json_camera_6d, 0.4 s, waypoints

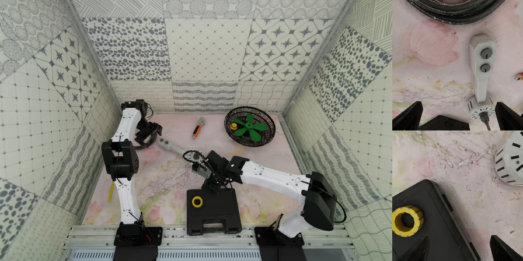R 55 242 784, -34 47 82, 43 -69 58, 73. L -230 53 910, 20 61 77, 63 -68 37, 91. Camera 875, 1 -63 -78
{"right": {"position": [0.055, 0.242, 0.784], "rotation": [-0.835, -0.549, -0.031, 0.434, -0.691, 0.578], "gripper": 0.073}, "left": {"position": [-0.230, 0.053, 0.910], "rotation": [-0.753, -0.406, 0.518, 0.626, -0.684, 0.374], "gripper": 0.091}}

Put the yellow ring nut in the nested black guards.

{"right": {"position": [0.024, 0.290, 0.736], "rotation": [-0.863, -0.494, -0.106, 0.343, -0.727, 0.595], "gripper": 0.074}, "left": {"position": [-0.230, 0.053, 0.910], "rotation": [-0.753, -0.406, 0.517, 0.626, -0.685, 0.373], "gripper": 0.092}}
